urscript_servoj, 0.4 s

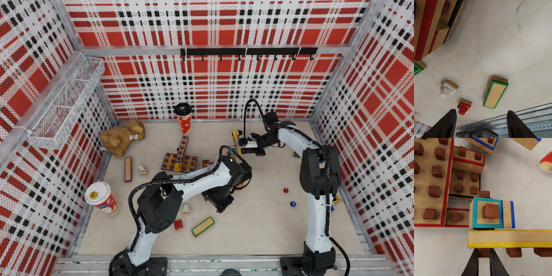R joints 10 128 103 -49 -40 -90, 460 -114 101, 10 67 -74, 95 17 28, 13. L joints -55 118 95 -81 -6 -11, 207 36 95, -5 23 -97, -71 -70 -13, 56. Camera -122 57 899, 64 0 -77, -1 -100 -1
servoj([0.1707, 2.2273, 1.8033, -0.8604, -0.6916, -1.5696]) # right
rq_move(219) # right
servoj([-0.9584, 2.0512, 1.6666, -1.4082, -0.0998, -0.1952]) # left
rq_move(99) # left

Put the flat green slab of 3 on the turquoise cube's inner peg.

servoj([0.1728, 2.2375, 1.8113, -0.8585, -0.7044, -1.5828]) # right
rq_move(255) # right
servoj([-0.9809, 2.1013, 1.5983, -1.4233, -0.0023, -0.0208]) # left
rq_move(97) # left
